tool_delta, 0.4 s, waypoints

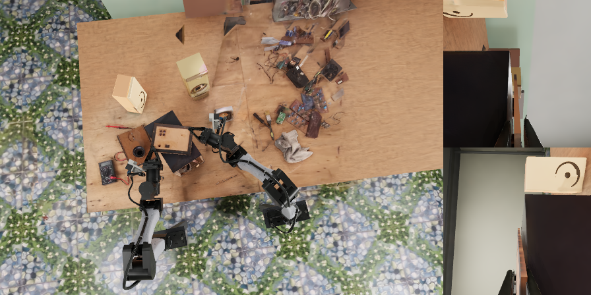R -129 1071 287, -90 1 43, 2 100 1, 9. L -291 1071 199, -4 0 100, 0 -100 0, 10. Camera 1307, 0 98 19, 100 0 0

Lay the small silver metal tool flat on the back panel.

R499502499500498500514 L498498499501499501514
